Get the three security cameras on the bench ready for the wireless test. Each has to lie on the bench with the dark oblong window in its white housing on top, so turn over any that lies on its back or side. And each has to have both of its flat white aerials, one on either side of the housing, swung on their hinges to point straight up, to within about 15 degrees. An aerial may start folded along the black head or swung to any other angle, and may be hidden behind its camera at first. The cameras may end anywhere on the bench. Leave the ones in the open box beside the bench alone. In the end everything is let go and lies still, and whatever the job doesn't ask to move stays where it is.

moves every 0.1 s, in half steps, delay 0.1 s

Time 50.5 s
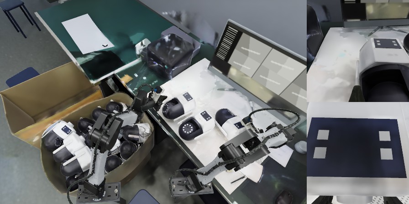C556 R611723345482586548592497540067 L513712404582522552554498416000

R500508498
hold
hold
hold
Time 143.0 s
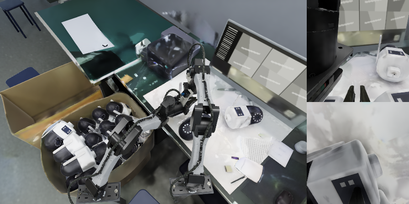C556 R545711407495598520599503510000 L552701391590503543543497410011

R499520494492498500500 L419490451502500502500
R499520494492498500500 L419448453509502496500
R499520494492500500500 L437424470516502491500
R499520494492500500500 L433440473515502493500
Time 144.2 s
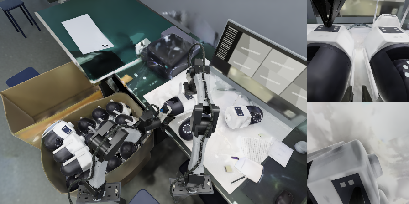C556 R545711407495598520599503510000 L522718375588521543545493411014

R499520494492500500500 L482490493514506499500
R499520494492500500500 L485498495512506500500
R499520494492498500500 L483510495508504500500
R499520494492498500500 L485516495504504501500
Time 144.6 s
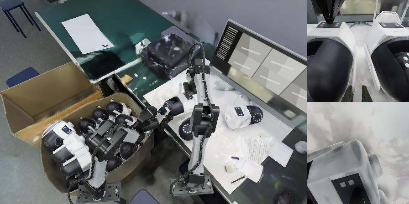C556 R545711407495598520599503510000 L520719374588520543545496411014

R499520494492498500500 L486522493
R499520494492500500500 L487520495503504504500
R499520494492500500500 L487518495
R499520494492500500500 L487518496
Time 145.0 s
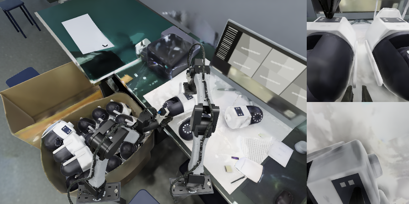C556 R545711407495598520599503510000 L519722375588521542544496410014

R499520494492500500500 L487520496
R499522494492498500500 L487518496503504504500
R499520494492498500500 L489508496
R499522494492500500500 L489500494
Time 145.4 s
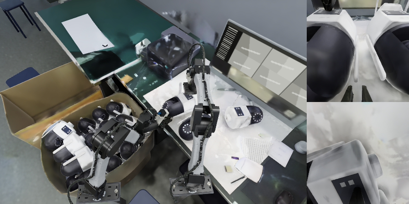C556 R545711407495598520599503510000 L519725375588523542544496410014

R499520494492500500500 L491500494
R499520494492500500500 L491500494
R499520494492500500500 L491500494
R499520494492498500500 L489500496
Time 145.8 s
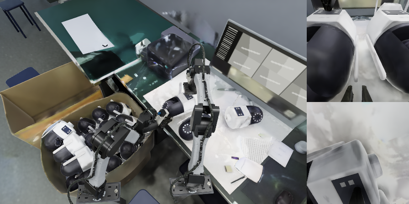C556 R545711407495598520599503510000 L519725375588523542544496410014

R499520494492498500500 L491500496
R499520494492500500500 L493498495
R499520494492500500500 L499494496
R499520494492500500500 L502490498
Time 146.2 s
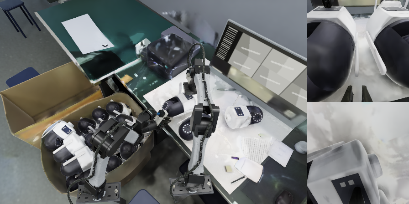C556 R545711407495598520599503510000 L517727374588524541543497410014

R499522494492500500500 L502488500
R499520494492500500500 L500490502
R499520494492498500500 L500490502
R499520494492498500500 L500490502
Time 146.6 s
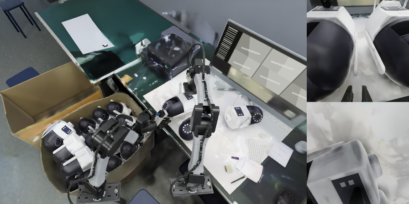C556 R545711407495598520599503510000 L517727374588523541543497410014

R499520494492500500500 L500492500
R499520494492500500500 L500492500
R499520494492500500500 L500494500
R499520494492498500500 L500494500
R499520494492500500500 L500496500
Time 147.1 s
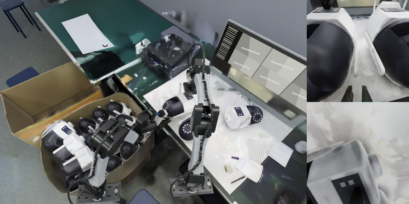C556 R545711407495598520599503510000 L517726374588523541543497410014

R499520494492500500500
R499520494492500500500
R499520494492500500500
R499520494492498500500
R499520494492498500500 L507500505
R499520494492500500500 L514498507
R499520494492500500500 L521500512
R499520494492498500500 L526502517
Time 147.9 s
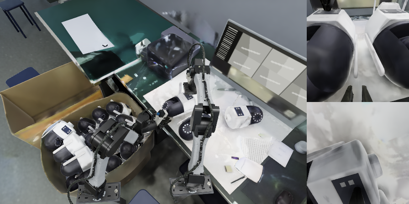C556 R545711407495598520599503510000 L517725374588522541543498410014

R499520494492498500500 L520506516
R499520494492498500500 L520520510
R499520494492500500500 L520532508493498504500
R499520494492500500500 L522536510493498504500
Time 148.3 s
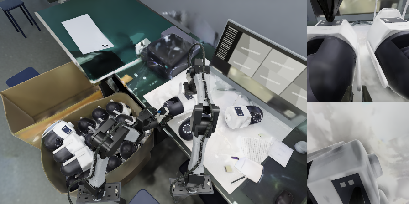C556 R545711407495598520599503510000 L520721376589519542543500410014

R499520494492500500500 L523538512493498505500
R499520494492498500500 L522538510491498506500
R499520494492498500500 L518536509493498504500
R499520494492500500500 L514536507493498504500
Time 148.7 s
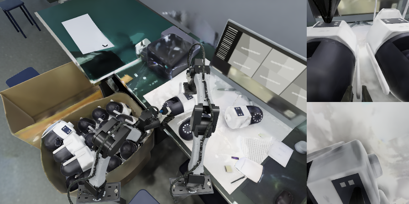C556 R545711407495598520599503510000 L522722377589519541542500409014

R499522494492500500500 L509538504491496506500
R499520494492498500500 L507532505493498504500
R499520494492500500500 L509530504493498504500
R499520494492500500500 L507530505493498504500
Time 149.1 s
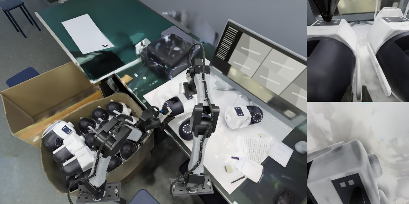C556 R545711407495598520599503510000 L523723378589519542543500410014

R499520494492500500500 L507526503493498504500
R499520494492500500500 L504520499495498503500
R499520494492500500500 L502510500
R499520494492500500500
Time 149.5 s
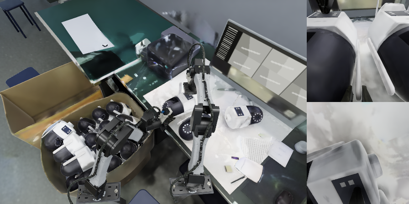C556 R545711407495598520599503510000 L523726378588522542544498410014

R499520494492500500500
R499520494492500500500
R499520494492500500500
R499520494492500500500
R499520494492500500500 L500500500500500500493
R499520494492500500500 L500500500500500500492
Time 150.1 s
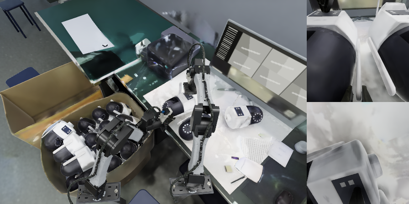C556 R545711407495598520599503510000 L524726378588522542544498410012

R499520494492500500500
R499520494492500500500
R499520494492498500500
R499522494492500500500
R499520494492500500500 L498486502
R499520494492500500500 L500474502502500498500
R499520494492500500500 L505448505503500493500
R499520494492498500500 L511424506504500491500
R499520494492498500500 L521402512506500489500
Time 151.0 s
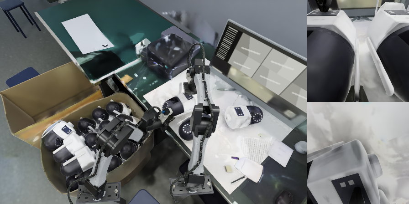C556 R545711407495598520599503510000 L524726378588522542543498410006

R499520494492500500500 L530384516509500484500
R498522490492500500500 L541368522513500481500
R499522486490500500500 L555354528520500478500
R498524480486500501500 L548362525524500479500
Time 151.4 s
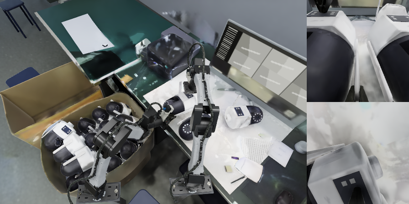C556 R545711409495597523599502511000 L526723379588526540544491411007

R495524476484500501500 L553356528528500476500
R495522475484500501500 L556352536531498473500
R495522475484500503500 L548356535533498473500
R495522475484500503500 L555362538535496473500
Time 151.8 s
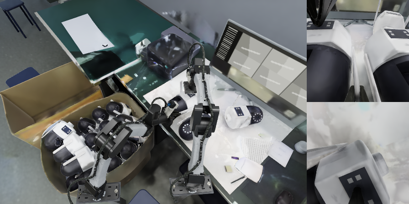C556 R546711410496597523599502511000 L532716381589525539543488410008

R493522477486500503500 L557380540534496475500
R494522479486500503500 L564394542532496477500
R494522479486498503500 L560420537527496480500
R494522479486498503500 L548448527522498485500
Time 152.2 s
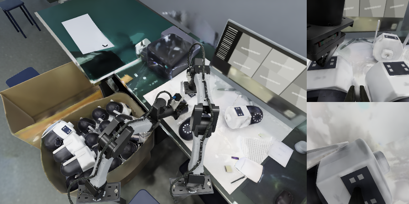C556 R546711409496597523599501510000 L540704386590514541542492410008

R492522479486498503500 L532464516516500491500
R492522481488498502500 L527474513515500493500
R492520481488498502500 L524480509511500494500
R492522481488498502500 L526482509511500494500
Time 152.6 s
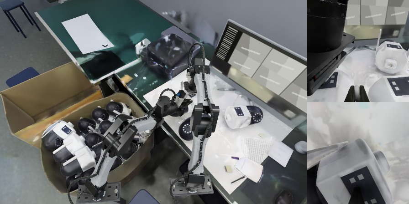C556 R546711409496597523599501510000 L546700390590507543544494410008

R492522481488498502500 L524486507511502494500
R492522481488498502500 L522488506509502494500
R492522481488498502500 L522490506507502495500
R492520481488498502500 L522492506507502496500
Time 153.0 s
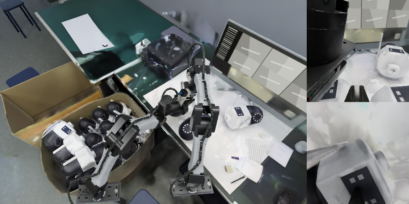C556 R546711409496597523599501510000 L549698392590505544544495410008

R492522481488498502500 L519494502507502496500
R492520481488498502500 L514494499508502498500
R492520481489498504500 L510496498508502498500
R492520481489498504500 L507496496506502499500
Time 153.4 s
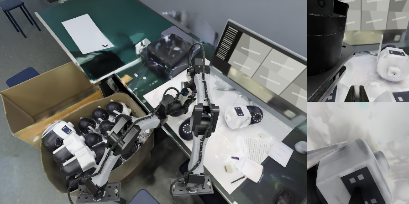C556 R546711409497597522599501510000 L551698392590503544544495410008

R492520481489498504500 L507496496506502499500
R492520481489498504500 L505496497506502499500
R492522481489498504500 L505496497506502499500
R492520481489498504500 L505496497506502499500
R493520483489498504500 L504496497
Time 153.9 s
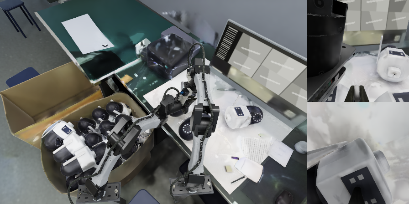C556 R546711409497597522599501510000 L551698392590503543544495410008

R491520484489498504500 L502496498
R491520484489498504500 L500496498
R491520485489498504500 L498496500
R491520485491498504500 L498496500
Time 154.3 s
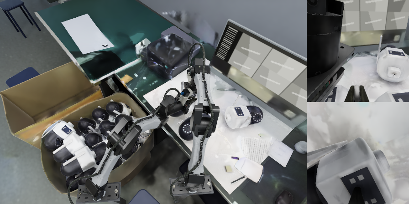C556 R546711408497598522599501510000 L552698392590502543543497410008

R489520486491498504500 L498496500
R489520486491498504500 L498496500
R489520486491498504500 L498496500
R491520485491498504500 L498496500
R496502493491498504500 L498496500
R502482498491498504500 L498496500
R528474498493498504500 L498496500
R553466500500498502500 L498496500
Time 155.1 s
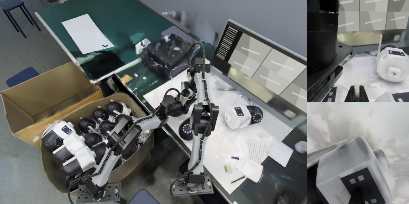C556 R546711408496598518599502510000 L552698392590502543543497410008

R573456485508498500500
R593444477511500496500 L500496500
R602436471515500491500 L500496500
R597432454514500489500 L500494500
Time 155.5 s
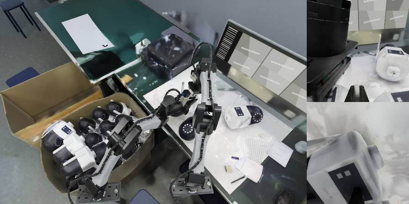C556 R553711406490598514599509511000 L553698391591502542542499409007

R588426440512500487500 L498494500
R573418436514498487500 L498494500
R553412438518496486500 L503492504495498503500
R538410433518496488500 L509492506492500510500
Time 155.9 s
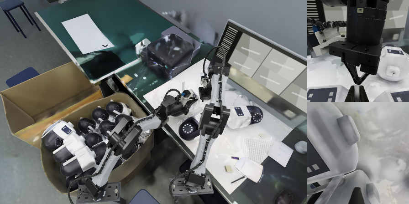C556 R565712395490599506599510508000 L553698391591502542542499409007

R530414437518496488500 L512492508490500512500
R522424449516496489500 L515494511489500516500
R514438458516498489500 L514494509489500516500
R508444468514498489500 L512496508491500516500
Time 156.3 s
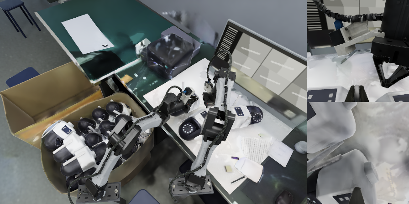C556 R567709382488599501599511508000 L554698393590508543543496410007

R507444476516498491500 L509498506493500516500
R515440491522498487500 L509500504496502511500
R515440491522500487500 L509500502498502511500
R515440495522500487500 L509502502498502511500
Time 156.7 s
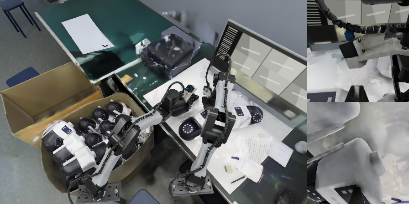C556 R565711376487599495599514509000 L555697394589515543544494410007

R516440497522500487500 L509502502498502511500
R516442497522500487500 L511502502498502511500
R515442495522500487500 L510502500498502511500
R515442495522500489500 L510502500500502510500
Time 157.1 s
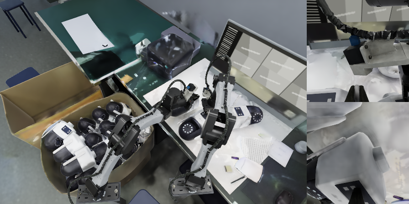C556 R564711374486599493599514508000 L556697395589518542544494410007

R516442501524500487500 L508502498500502508500
R518442507524500487500 L505502497502502508500
R516440511524500487500 L505502497501502506500
R519442515524500487500 L505502497503502505500
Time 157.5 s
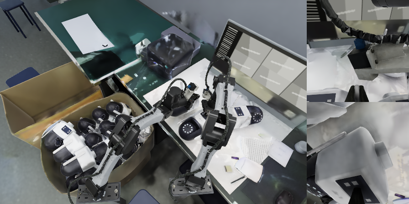C556 R564711372486599492599515508000 L556697395589520542544494410007

R519442515526500487500 L504502497
R519442515526500487500
R517444515524500489500
R513454514520500490500
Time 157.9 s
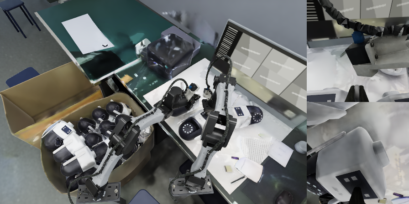C556 R565708372488599496599512508000 L557698395589522541543495410007

R509472513513500493500
R504492507
R501504504
R501504504
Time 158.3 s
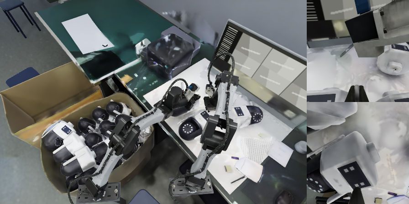C556 R566703373492600503599508509000 L557698395589522541543495410007

R498504502
R498504500
R498504500
R498504500
R500504500
R500504500
R500504500
R498504500
R500506500501504504500 L498498500500500500508
R500508500503510505500 L496498499500500500508
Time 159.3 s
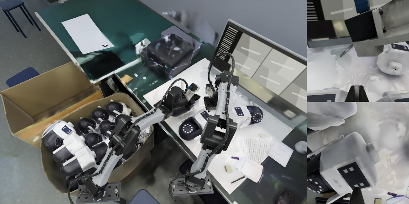C556 R566703374492600504599508509000 L557698395589522541543496410008

R500514498507516507500 L475494489498500500506
R499518494508520509500 L455498476
R497514495512522508500 L439516459493496504500
R496502501516522507500 L429516451494494501500
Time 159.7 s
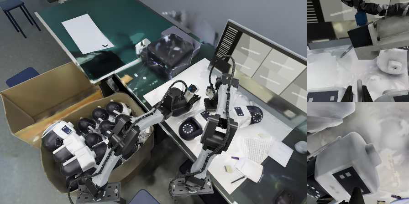C556 R567708373490599503599510504000 L555699393589521541542498409014

R495498503515516505500 L427514449498492498500
R497498505513512504500 L429516449500490498500
R496502503509508502500 L427518451500488498500
R496498501507506503500 L446506466500490498500
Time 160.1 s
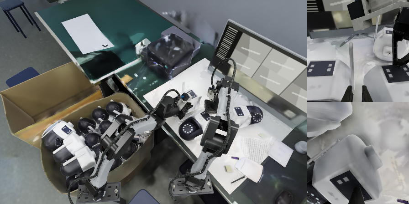C556 R567710373489599508599511499000 L545705384587523543544498410014

R496496499507506503500 L446506464499492496500
R496498499507504503500 L443510458499492496500
R495502497505504503500 L430526447496492499500
R495498497505504503500 L447518462496492499500
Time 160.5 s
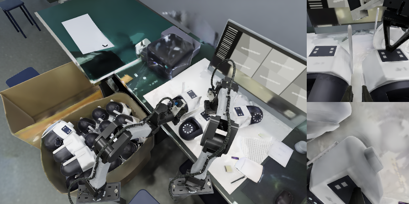C556 R567711373489599509599512498000 L537709378586522546547499412014

R495502495504504501500 L450518463497492496500
R495506495504504501500 L447522460497492496500
R495508495505504503500 L441534449496494499500
R495508495 L458522462496496499500
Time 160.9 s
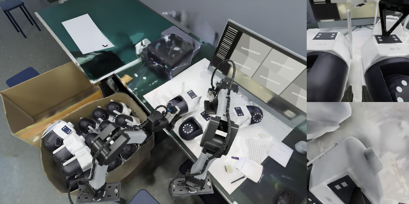C556 R567711373489599510599511498000 L530714372585522548550500413014

R495512495 L474520473495496497500
R495514495 L485520476497494496500
R495516495 L485534476494494499500
R495518495 L483548477490494502500
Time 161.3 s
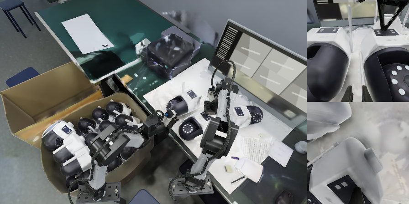C556 R567711373489599512599511498000 L526715370584519551552501414014

R495518495 L487552478489496504500
R495520495 L485560478487496505500
R495520495497504505500 L487560478485498507500
R495522495497504505500 L487558478485498507500
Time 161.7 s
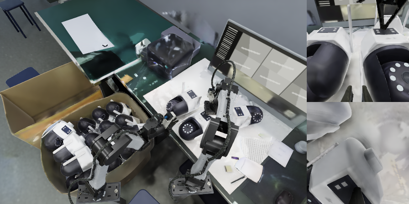C556 R567711373489599512599511498000 L526717369583516553553502415014

R495522495497504505500 L487558478485498507500
R495524495497504505500 L487560478485498507500
R495524495497504505500 L487560478483498507500
R495524495497504505500 L488554480483498507500
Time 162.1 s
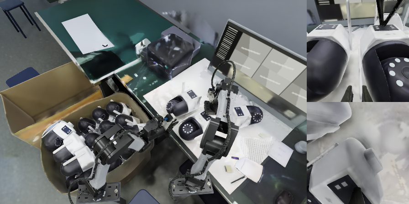C556 R567711373489599513599511498000 L526719368583516553553502415014

R495524495497504505500 L488546480485498507500
R495524495495504505500 L486544482485498507500
R495524495495504505500 L486546482483498507500
R495524495495504505500 L486548482483498507500
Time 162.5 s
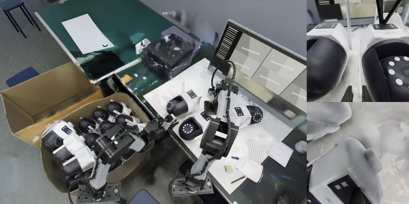C556 R567711373489599513599511498000 L526720368583515553554503416014

R495524495495504505500 L486548482483498507500
R495524495495504505500 L489542484485500507500
R495524495495504505500 L492526491489500504500
R495524495495504505500 L495514497492500502500
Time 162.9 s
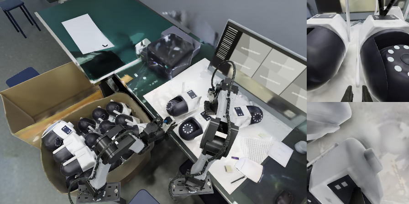C556 R567711373489599513599511498000 L525724366582520553554500416014

R495524495495504505500 L498508498
R495524495495504505500 L498504498
R495524495495504505500
R495524495495504505500
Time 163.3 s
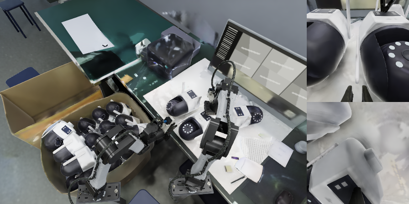C556 R567711373489599513599511498000 L525725366582522553554498416014

R495524495495504505500
R495524495495504505500
R495524495495504505500
R495524495495504505500 L509500504
R495524495495504505500 L516502509
R495524495495504503500 L521502514
R495524495495504503500 L526498517
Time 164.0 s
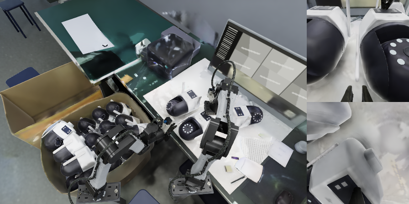C556 R567711373489599513599511498000 L525727366582523552554498416014

R495524495495502503500 L524492516
R497524495495502503500 L523492512
R497524495495502503500 L523494512
R495524495495502503500 L522494510
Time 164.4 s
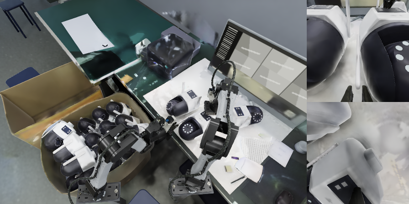C556 R567711373489599513599511498000 L527727368582523552554498416014

R495524495495502503500 L521494512
R495524495495502503500 L519494513
R497524495495502503500 L516492511
R497524495495502503500 L514492507
